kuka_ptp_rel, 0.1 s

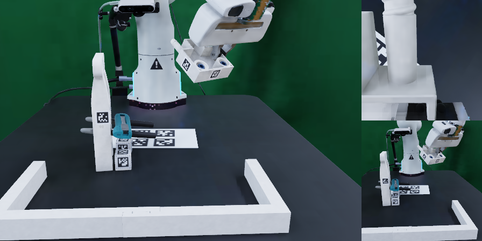R joints 68 -4 -43 -145 -8 111 41, 304 133 196, -45 -29 -85, -56 83 1, 3. Camera 1059 -27 279, -95 9 -30, 10 100 1

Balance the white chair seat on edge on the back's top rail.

PTP_REL {A1 -0.16, A2 -0.05, A3 -0.07, A4 0.66, A5 -4.03, A6 -2.84, A7 -3.74}
GRIP(0.0)
